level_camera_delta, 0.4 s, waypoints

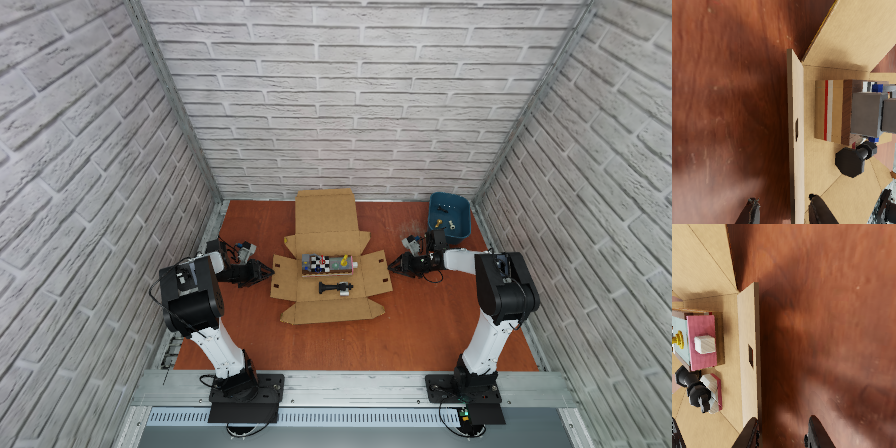R 217 863 497, -72 65 22, 68 73 4, 29. L -227 844 461, 69 65 33, 68 -73 4, 26. Camera 901, 1 78 63, 100 -1 0

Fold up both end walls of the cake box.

R481504496498498504501 L514508499497500495501
